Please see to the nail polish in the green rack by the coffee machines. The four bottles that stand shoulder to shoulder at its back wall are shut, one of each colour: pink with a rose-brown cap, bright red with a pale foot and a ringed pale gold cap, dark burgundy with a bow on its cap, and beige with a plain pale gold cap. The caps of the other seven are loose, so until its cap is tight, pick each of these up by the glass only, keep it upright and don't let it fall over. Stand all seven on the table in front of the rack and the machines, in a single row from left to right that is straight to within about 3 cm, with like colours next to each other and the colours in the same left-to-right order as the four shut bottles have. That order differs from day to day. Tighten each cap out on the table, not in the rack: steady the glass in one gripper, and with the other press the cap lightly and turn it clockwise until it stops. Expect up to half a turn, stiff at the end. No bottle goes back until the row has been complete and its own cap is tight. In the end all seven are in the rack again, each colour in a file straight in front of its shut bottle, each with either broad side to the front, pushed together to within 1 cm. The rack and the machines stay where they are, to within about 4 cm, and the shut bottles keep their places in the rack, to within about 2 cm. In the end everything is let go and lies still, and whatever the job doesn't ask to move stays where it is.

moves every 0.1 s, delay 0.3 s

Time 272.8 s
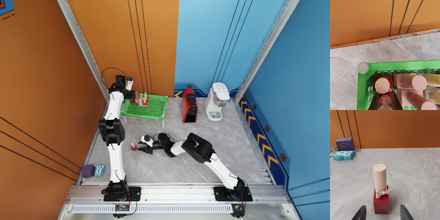C550 R451711350401511501501502600041 L437677435513577563598500480016

R491509500 L493459482506500500500
R495507500 L492441474509500501500
R499507499 L492441458507493499500
R499506499 L492448446504485497500
R499505499 L496468442498474494500
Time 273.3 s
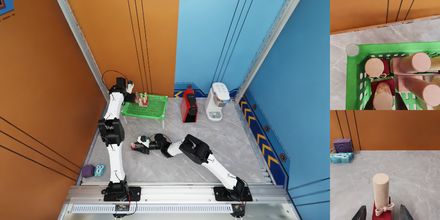C550 R445712349401510501501501600041 L438681428514582555598497479024

R499505499 L499483445493466493500
R499505499 L500496448490460491500
R499503499 L504504446487458490500
R500501499499500500486 L501505443486456490500
R500500500500500500486 L500502442487454491500
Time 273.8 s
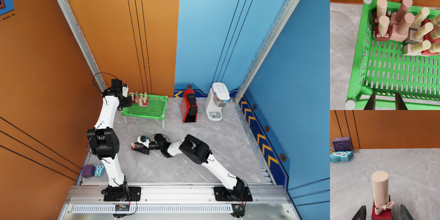C550 R445713349401512501501502600041 L438671403508587549599490502024

R500499500500500501465 L500503441487454491500
R500499500500500501472 L502506440487454491500
R500499500500500501479 L502515441486454491500
R500499500500500501479 L503523442485454491500
R500499500500500501479 L504534446485455491500
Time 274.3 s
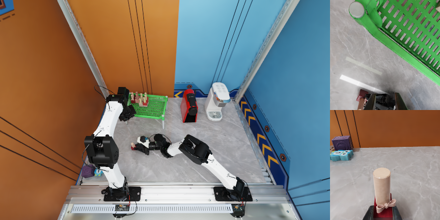C550 R445714349401513501501502600022 L442677379502597526585485551024

L506542450486456490500
L506538462490462492500
L505531477495469494500
L503514497503479497500
L501504507506487498500
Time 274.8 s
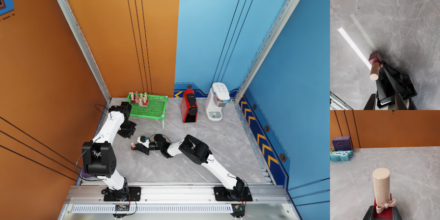C550 R445714349401512501501503600021 L445692353505600498546500589024

L498496512508492500500
L497495511508495501500
L496496509507496501500
L496496509507497501500
L496497507505498501500
